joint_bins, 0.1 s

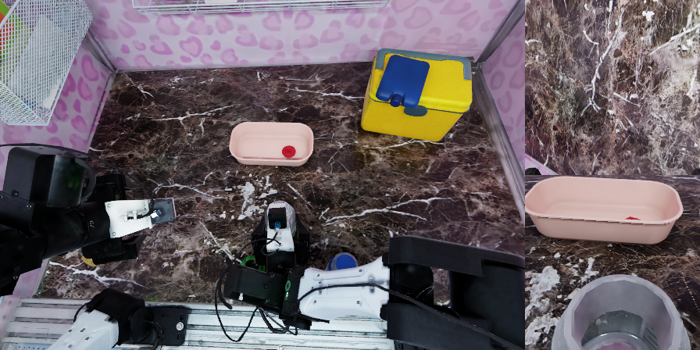R joints 80 111 48 3 66 57, 211 13 65, 93 4 -36, 5 -100 1, 66. L joints -16 44 59 -74 -1 67, 170 257 226, 48 -12 -87, -87 -16 -46, 83. Camera -4 -8 699, 46 9 -88, 4 -100 -8

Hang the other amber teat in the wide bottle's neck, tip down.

128 128 128 128 128 128 67 128 128 128 128 128 128 229
